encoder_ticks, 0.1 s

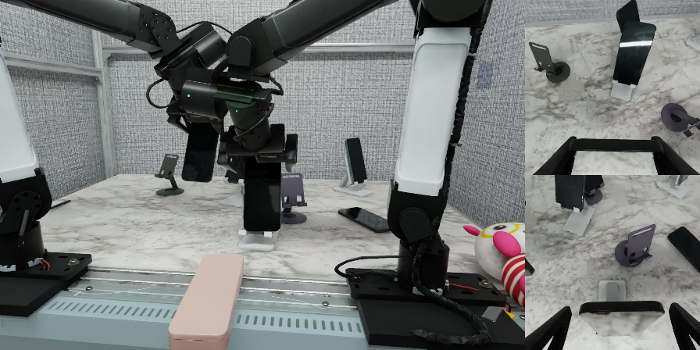R joints 76 86 62 -57 44 74, 183 -62 153, 70 -7 -71, -5 -100 5, 97. L joints -49 82 69 -42 -29 -33, 298 83 214, 70 -7 -72, -12 -99 -2, 73. Camera -438 -124 276, 97 10 -22, 10 -100 0
2908,3029,2753,1401,2550,2892,97,1489,2982,2833,1573,1721,1673,73

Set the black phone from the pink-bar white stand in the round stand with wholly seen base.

2903,3025,2736,1421,2548,2877,98,1489,2982,2833,1573,1721,1673,62
